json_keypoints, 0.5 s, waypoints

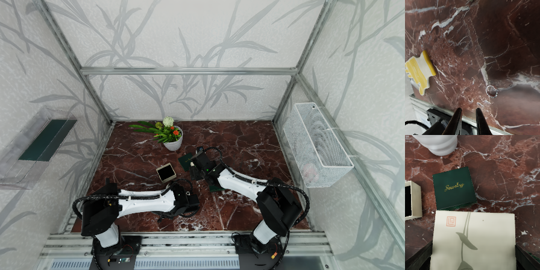R 320 -59 102, 58 21 -79, 28 -96 -4, 87. L 137 136 76, 26 51 -82, -19 -81 -56, 17. Camera -115 -59 905, 63 -1 -77, -1 -100 0
{"right": {"points": [249.9, -84.0, 196.2, 304.6, -7.9, 104.2, 334.9, -110.3, 99.6]}, "left": {"points": [105.9, 74.7, 174.0, 133.9, 120.9, 65.2, 140.9, 150.8, 86.1]}}

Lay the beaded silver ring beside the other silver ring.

{"right": {"points": [249.9, -83.9, 196.3, 305.0, -8.9, 104.2, 334.6, -108.9, 99.7]}, "left": {"points": [219.6, 120.0, 184.3, 255.9, 141.0, 70.4, 247.4, 176.0, 80.2]}}
